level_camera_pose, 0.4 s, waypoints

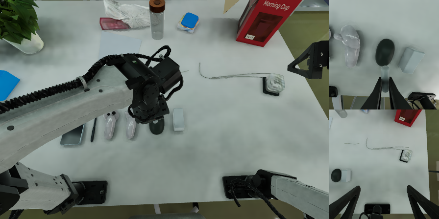R 354 242 222, -1 86 51, 100 -2 5, 94. L -32 448 169, 7 100 5, 95 -9 30, 15. Camera 559, 1 91 41, 100 -1 0
R588561305499586551600498505094 L492612292507600505595491530015

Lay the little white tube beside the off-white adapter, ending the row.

R588560305499586551600498505094 L528617296512599502599488505000
